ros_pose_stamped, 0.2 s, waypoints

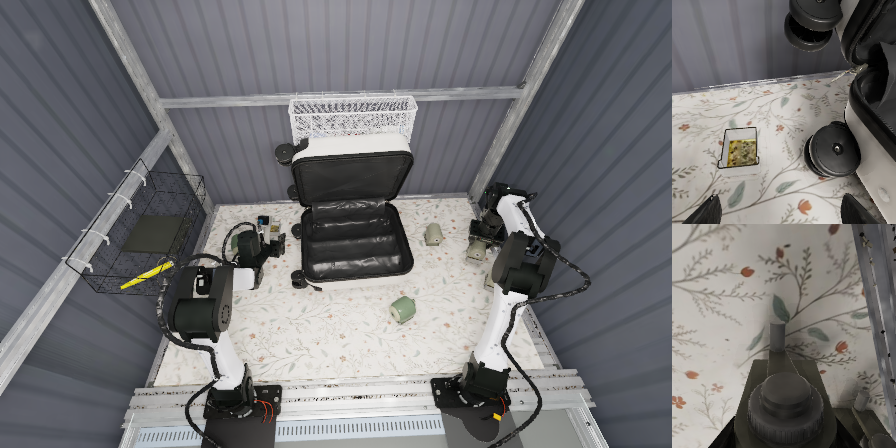R 430 -460 79, 5 -6 -100, -39 -92 4, 48. L 489 258 105, 91 -22 -35, -22 -97 3, 71. Camera -124 49 873, 65 -1 -76, -4 -100 -2
right_pose: {position: {x: 0.4298, y: -0.4599, z: 0.0793}, orientation: {x: 0.979, y: -0.199, z: 0.029, w: 0.027}}
right_gripper: {position: 0.0485}
left_pose: {position: {x: 0.4893, y: 0.2581, z: 0.1046}, orientation: {x: 0.818, y: -0.086, z: 0.565, w: 0.075}}
left_gripper: {position: 0.0706}

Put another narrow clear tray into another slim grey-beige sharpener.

right_pose: {position: {x: 0.4500, y: -0.4708, z: 0.0673}, orientation: {x: 0.983, y: -0.174, z: 0.049, w: 0.014}}
right_gripper: {position: 0.0375}
left_pose: {position: {x: 0.5135, y: 0.2760, z: 0.0790}, orientation: {x: 0.819, y: -0.055, z: 0.569, w: 0.053}}
left_gripper: {position: 0.0713}
